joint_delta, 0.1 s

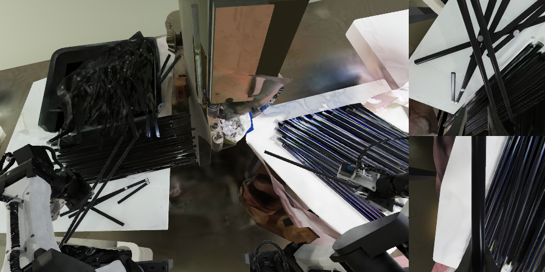R joints -58 93 78 -75 -10 -114, 178 -458 130, 15 9 -99, 83 -55 8, 9. L joints 32 86 67 -67 8 -101, 241 354 112, 14 -8 -99, 73 69 5, 25. Camera 54 12 798, 45 -3 -89, -7 -100 0

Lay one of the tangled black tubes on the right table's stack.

R473595598495484492491 L513521481530527457499
